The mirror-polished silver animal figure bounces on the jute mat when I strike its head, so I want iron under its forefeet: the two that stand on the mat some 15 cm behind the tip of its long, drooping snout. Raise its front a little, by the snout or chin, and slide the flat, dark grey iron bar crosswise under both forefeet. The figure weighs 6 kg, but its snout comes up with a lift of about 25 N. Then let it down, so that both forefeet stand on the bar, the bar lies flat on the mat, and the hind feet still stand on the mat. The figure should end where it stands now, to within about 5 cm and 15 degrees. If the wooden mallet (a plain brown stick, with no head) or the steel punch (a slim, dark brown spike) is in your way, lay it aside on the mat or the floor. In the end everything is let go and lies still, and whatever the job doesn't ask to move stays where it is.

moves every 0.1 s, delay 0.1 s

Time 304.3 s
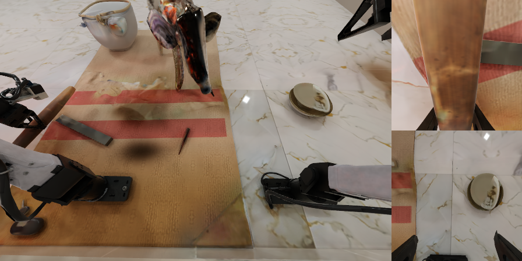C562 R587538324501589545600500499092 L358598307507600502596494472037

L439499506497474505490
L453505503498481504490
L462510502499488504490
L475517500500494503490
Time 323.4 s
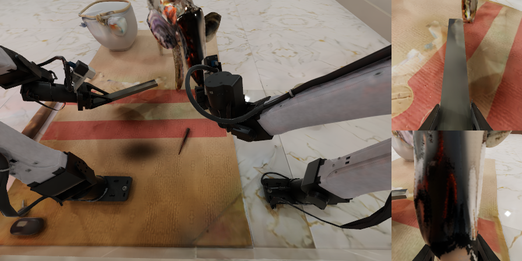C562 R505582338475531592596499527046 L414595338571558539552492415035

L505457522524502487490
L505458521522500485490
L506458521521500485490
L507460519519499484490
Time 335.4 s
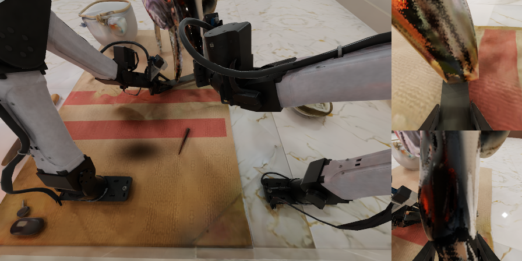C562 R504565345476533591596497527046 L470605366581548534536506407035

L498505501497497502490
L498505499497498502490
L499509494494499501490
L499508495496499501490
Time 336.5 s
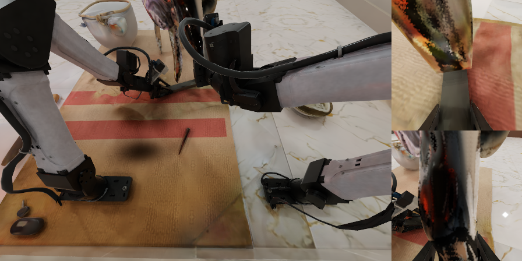C562 R504565345476533591596498527046 L470609363581551530536497407035

L503506502
R502513497 L503507502
R503525494 L502507502499498502490
R513560483490499489490 L501505503500498502490
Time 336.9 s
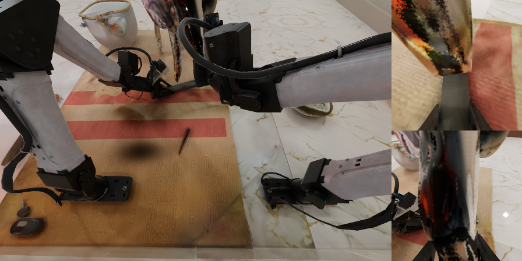C562 R504564345475531592596499527046 L471610363581550529536497407035

R524597473479497475490 L500505503499498503490
R530614468473496469490 L499505503499498503490
R535621467472495464490 L499505503500498502490
R531595477480496469490 L499505503500498502490
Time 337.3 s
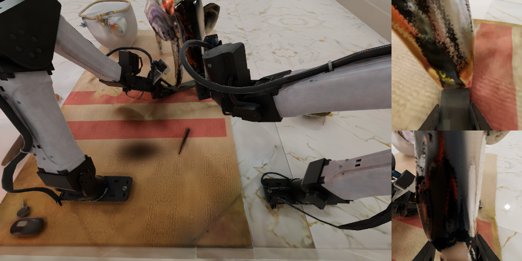C562 R505575340475542587596499528046 L472610363581550529536497407034

R530588482483496471490 L498505503500498503490
R530588482483496471490 L498505503500498503490
R530588482483496471490 L498505503500498502490
R515549495493499486490 L498505503500498502490
R500510509504502501490 L498505503500498503490
R501512508503502500490 L498505503500498503490
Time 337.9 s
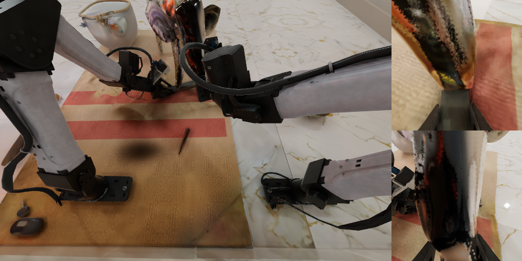C562 R505576339475542587596499528046 L472610363581550529536497407035

R501515507 L498505503500498502490
R502516507500501497490 L498505503500498502490
R502516507500501497490 L497505502499498502490
R503516507500501496490 L497505501499498502490
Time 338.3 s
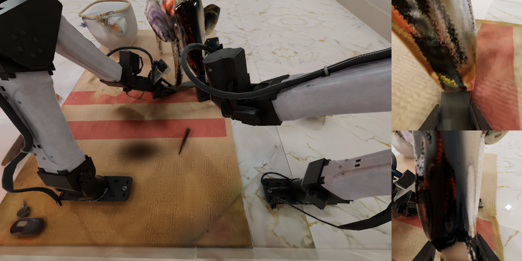C562 R505576339474540588596501528046 L472610364581550530536498407035

R503517506500501496490 L497504500
R503517506500501496490 L497504500
R504515505499501496490 L498504500
R504515505499501495490 L498504500
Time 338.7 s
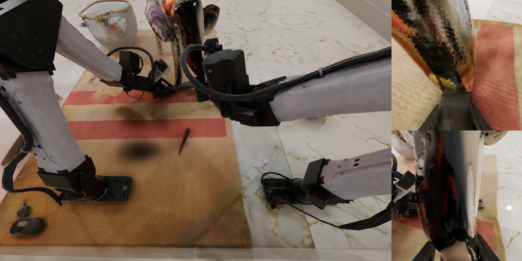C562 R505576340474538589596501527046 L472610364581550530536498407035

R504515504499500495490 L498504500
R504514504498500495490 L498504500
R504514502498500495490 L498504500
R504514501498500495490 L498503499
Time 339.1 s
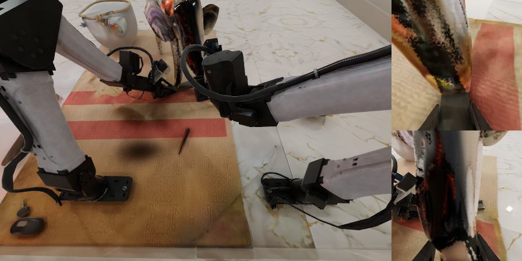C562 R504576340474537589596502527046 L472610364581550530536498407035

R503513500498499495490 L498503499
R503513500498499495490 L498503499
R503513500498499495490 L498503499
R503513500498499495490 L498503499
R503513500498499495490 L498503499
R503513500498499495490 L498503500
R503513500498499495490 L498503499
R504513499498499495490 L498503499
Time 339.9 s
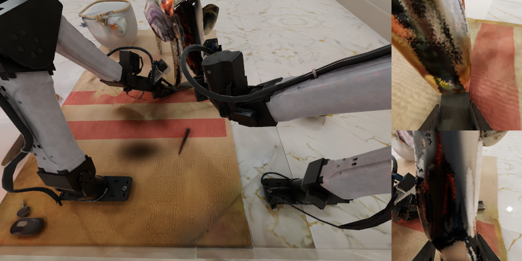C562 R504576341474537589596502527046 L472610364581550530536498407035

R504513499498499495490 L498503499
R511540489490498486490 L490529485488496507490
R519567478481497478490 L481556471478492514490
R518564479482497479540 L482553473480493513540
R518562480484497480540 L483551474481493512540
R520561481486497480533 L485548477484494510536
R525561483488498475500 L482550479484493510507
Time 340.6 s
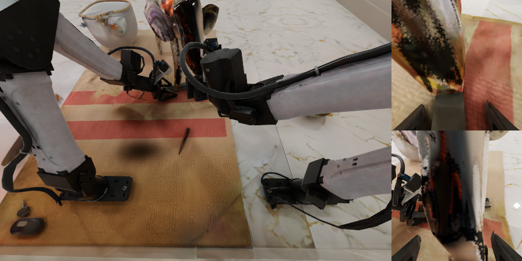C562 R502577340470540587595509529085 L473610362580554528536496407073

R528560484489499473500 L482550479484493510500
R529560485490499471500 L482550479484493510500
R528556486491499473500 L482550479484493510500
R525549487493499476500 L482550479484493510500
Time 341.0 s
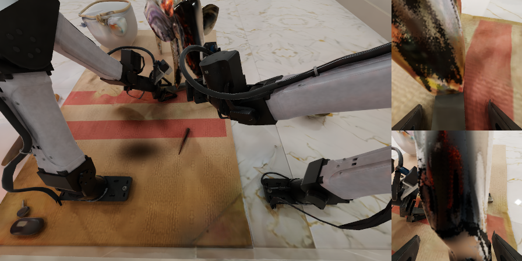C562 R502581338471545584595507529086 L473610362579554528536496407078

R520522487500500485500 L477535480487494507500
R511491488507500495500 L472521482491496505500
R510476480510500500505 L461504479494497503505
R511469472511500502505 L454489475497499499505
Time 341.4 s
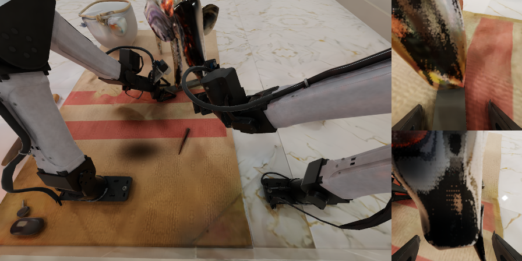C562 R508588334477549584596496529088 L469610361578556529538495408079

R524477476507500502500 L456479470500498497507
R534485485503501501500 L463468468506499494505
R536489495501501501500 L473462470509500493506
R534491501500500502500 L481456476512502492500
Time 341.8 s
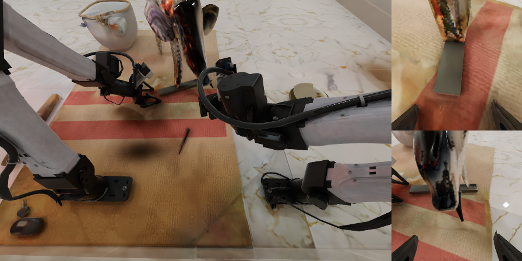C562 R515580327475542587596498529091 L452608352572561533548491413088

R524494502 L491459482512505491500
R516496500499496501500 L497465485511507491500
R506499498499495500500 L503474489509508491500
R502502497499495499500 L507478492508508491500
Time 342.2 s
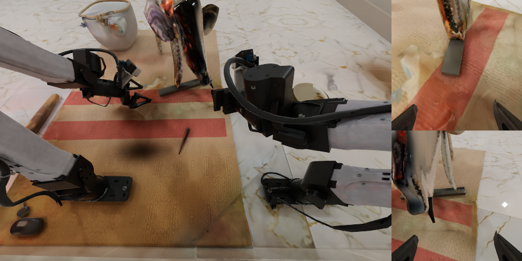C562 R523576329476539589597501526091 L445601348570559539552495415090

R499504496499495498500 L510481494508508491500
R499503496499496498500 L510481494507508491500
R500502497499497499500 L509481495507507492500
R500501497 L509480496507507492500
